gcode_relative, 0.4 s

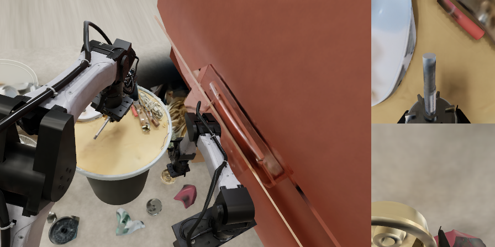R 307 -324 71, -1 -1 -100, -6 -100 1, 12. L 402 -55 571, 15 -1 -99, -74 -67 -11, 41. Camera -1 25 1136, 44 -41 -80, -42 -88 22

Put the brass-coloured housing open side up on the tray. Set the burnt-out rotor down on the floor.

T1 G91 G1 X0.0 Y0.0 Z0.0 A0.0 B0.0 C0.0 S0.0
T2 G91 G1 X-0.5 Y-0.4 Z-1.1 A0.0 B0.0 C0.0 S0.0
